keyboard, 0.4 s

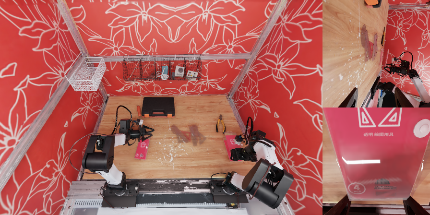R 462 833 278, -2 100 5, 100 2 -1, 80. L -79 788 436, 92 30 26, 28 -95 10, 55. Camera 897, -1 77 64, 100 2 0

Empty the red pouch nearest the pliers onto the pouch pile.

R> r1 x6
